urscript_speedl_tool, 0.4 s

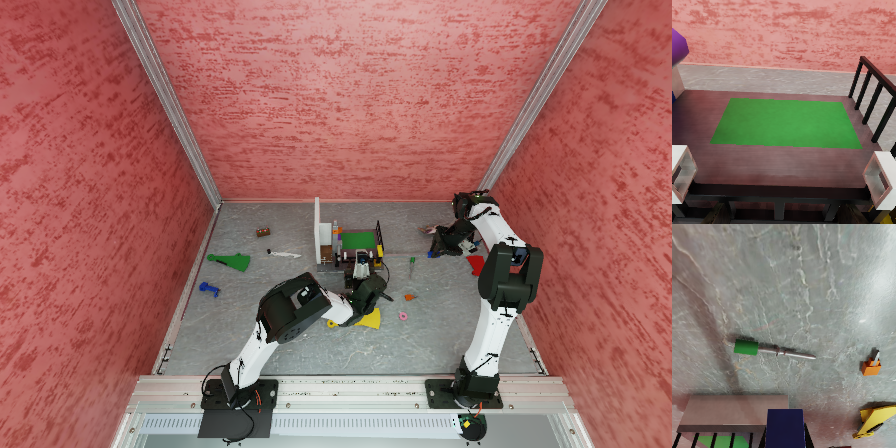R 344 779 525, -34 94 -1, 4 0 -100, 16. L 85 808 508, -3 21 98, 100 -1 4, 58. Camera 892, 1 77 64, 100 -1 0

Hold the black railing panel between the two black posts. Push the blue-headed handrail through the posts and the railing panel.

speedl(in_tool([-0.001, 0.001, 0.001, 0.00, 0.00, 0.00]), a=5) # right
rq_move(255) # right
speedl(in_tool([0.002, -0.003, 0.003, 0.00, 0.00, 0.00]), a=5) # left
rq_move(208) # left
